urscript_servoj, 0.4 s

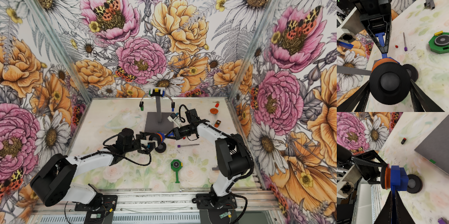R joints 17 98 62 -26 -59 -5, 305 -59 142, -2 89 -46, 61 -35 -71, 7. L joints -35 82 34 19 21 57, 284 25 129, 46 -77 -44, -76 -9 -65, 75. Camera -140 -58 887, 64 -1 -77, -1 -100 0
servoj([0.3037, 1.7144, 1.0811, -0.4621, -1.0326, -0.0892]) # right
rq_move(235) # right
servoj([-0.6136, 1.4350, 0.5993, 0.3366, 0.3641, 0.9862]) # left
rq_move(55) # left

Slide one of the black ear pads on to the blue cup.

servoj([0.3108, 1.7228, 1.0772, -0.4628, -0.9929, -0.0823]) # right
rq_move(255) # right
servoj([-0.6337, 1.4344, 0.6475, 0.3265, 0.3595, 0.9819]) # left
rq_move(162) # left
